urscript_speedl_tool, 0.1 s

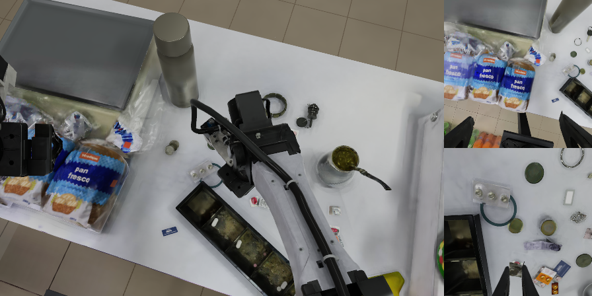R 37 701 220, -12 98 15, 72 -1 69, 12. L -282 473 193, 4 90 43, 100 -2 -5, 92. Camera 782, 0 93 37, 100 0 0

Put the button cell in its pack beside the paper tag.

speedl(in_tool([0.102, 0.071, 0.046, 0.06, 0.11, 0.02]), a=5) # right
rq_move(233) # right
speedl(in_tool([0.000, 0.000, 0.000, 0.00, 0.00, 0.00]), a=5) # left
rq_move(0) # left
